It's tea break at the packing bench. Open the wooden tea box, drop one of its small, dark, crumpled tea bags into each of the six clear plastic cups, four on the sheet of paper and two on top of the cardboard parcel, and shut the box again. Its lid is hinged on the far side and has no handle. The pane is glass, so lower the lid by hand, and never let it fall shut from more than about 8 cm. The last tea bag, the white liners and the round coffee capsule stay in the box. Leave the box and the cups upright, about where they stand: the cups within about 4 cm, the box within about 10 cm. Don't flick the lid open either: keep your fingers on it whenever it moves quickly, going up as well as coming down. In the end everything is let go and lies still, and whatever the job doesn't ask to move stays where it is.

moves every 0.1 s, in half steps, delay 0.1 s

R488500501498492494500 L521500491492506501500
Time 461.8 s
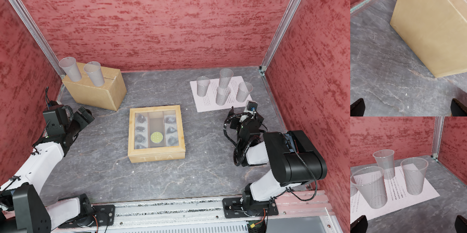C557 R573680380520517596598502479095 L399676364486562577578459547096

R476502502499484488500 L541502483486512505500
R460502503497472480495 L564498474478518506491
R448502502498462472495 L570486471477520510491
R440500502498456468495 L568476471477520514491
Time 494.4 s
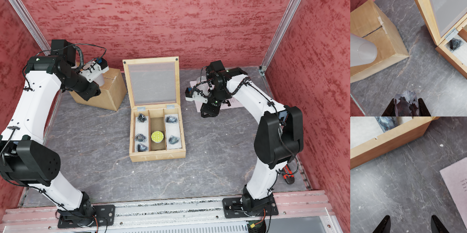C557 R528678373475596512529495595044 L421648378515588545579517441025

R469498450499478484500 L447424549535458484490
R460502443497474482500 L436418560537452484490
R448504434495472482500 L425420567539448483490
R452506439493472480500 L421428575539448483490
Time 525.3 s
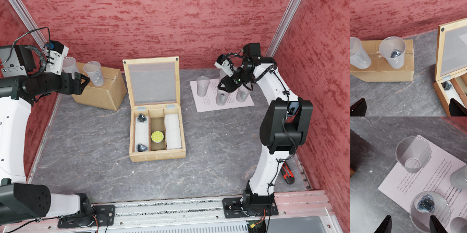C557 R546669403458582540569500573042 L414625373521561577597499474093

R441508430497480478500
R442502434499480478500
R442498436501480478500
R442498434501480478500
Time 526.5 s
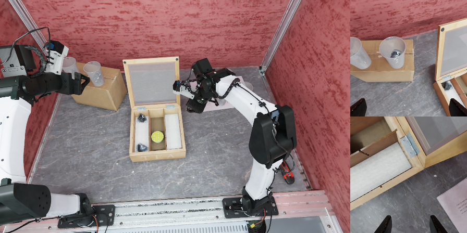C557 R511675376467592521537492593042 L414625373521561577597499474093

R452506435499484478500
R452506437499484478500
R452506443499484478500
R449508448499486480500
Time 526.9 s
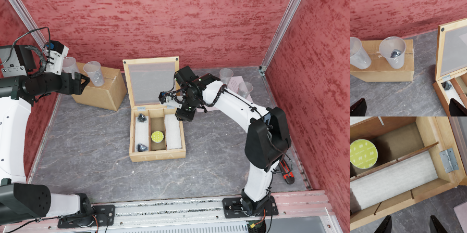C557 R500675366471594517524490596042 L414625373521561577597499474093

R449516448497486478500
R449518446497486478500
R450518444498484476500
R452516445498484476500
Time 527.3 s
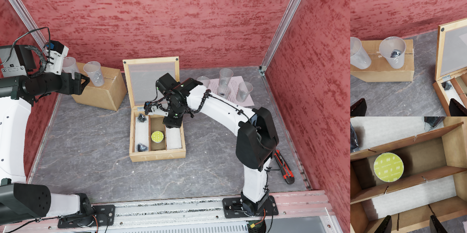C557 R489677358476596513513490599042 L414625373521561577597499474093

R451514447498484476500
R455516447498486476500
R479512460499492480500
R484512463499492480500
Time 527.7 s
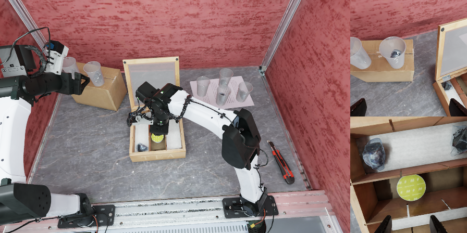C557 R478679350482598510502491600042 L414625373521561577597499474093

R488508467499492482500
R480508469501492482500
R490510471499494484500
R496510474499494484505
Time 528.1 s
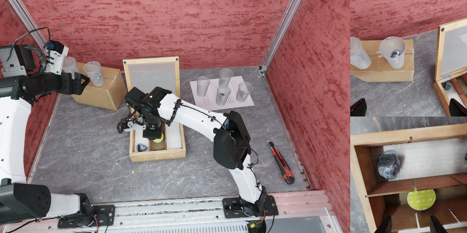C557 R473680347485598509498491600042 L414625373521561577597499474093

R499508478501496484505
R499506482501496486500
R497506480501494486500
R501508480501496486500
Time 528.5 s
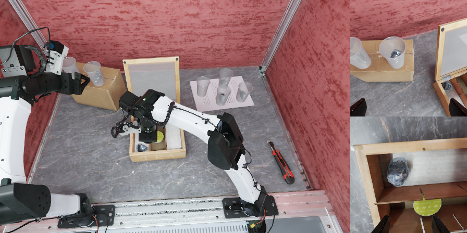C557 R470681344487599507494492600046 L414625373521561577597499474093

R501508482501496486500
R503508482501496486500
R503506484501496488500
R509506487501498488500
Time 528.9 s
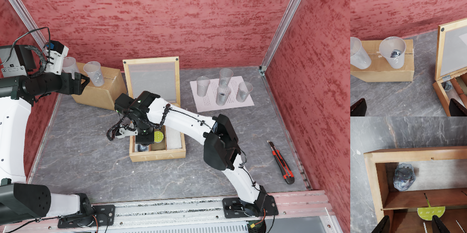C557 R468681342489599506492493599046 L414625373521561577597499474093

R513504491503498488500
R513504493503500490500
R513504493503500490500
R513504493503500490500
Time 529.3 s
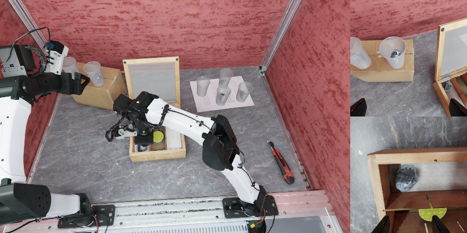C557 R468681342489599506492493599046 L414625373521561577597499474093

R513504493503498490500
R513504493503498490500
R513504493503498490500
R513504493503498490500
R511504493503498490500
R510504495503500492500
R508504497
R506504500
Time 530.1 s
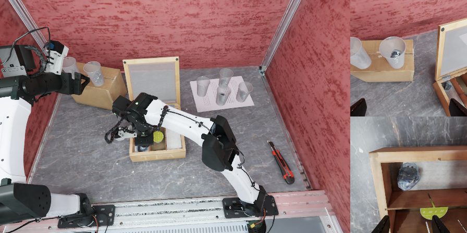C557 R468681341491599507491492599046 L414625373521561577597499474093

R506502500
R506502498
R506502500
R506502500
R504502500
R504502500
R504502500
R504502500
R504502500
R504502500
hold
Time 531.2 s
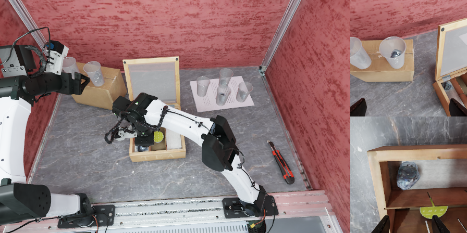C557 R469682341492599507491492599046 L414625373521561577597499474093

hold
hold
R488514499
R476528500
R464550502
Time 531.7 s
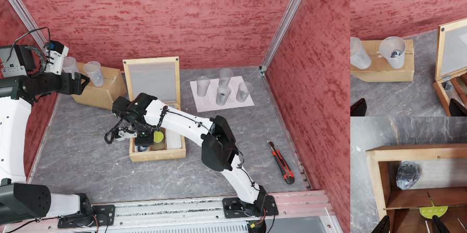C557 R468683341493599507491492599046 L414625373521561577597499474093

R460564503
R467570508
R473568512
R481554513504502506500
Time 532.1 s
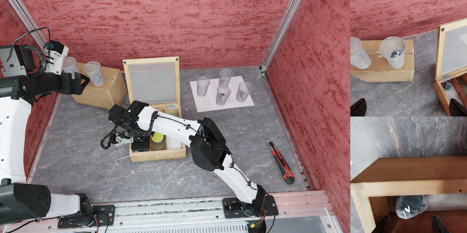C557 R464694341495600506491494599046 L414625373521561577597499474093

R485548511
R489536507
R496526502
R500518498498500502460
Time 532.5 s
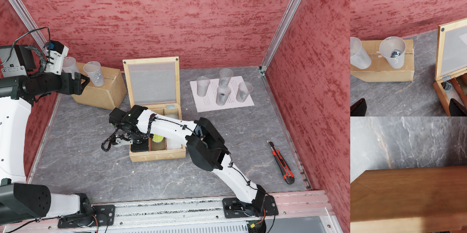C557 R462698343494599509491490599046 L414625373521561577597499474093

R502516496496500500460
R500514498496500500473
R500512496496500500478
R502482496496500500478
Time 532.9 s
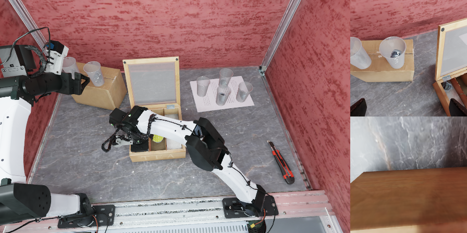C557 R462699343494599509492490599023 L414625373521561577597499474093

R504450494496500500478
R518412503498502502490
R533388512498504504490
R558406526498514506490
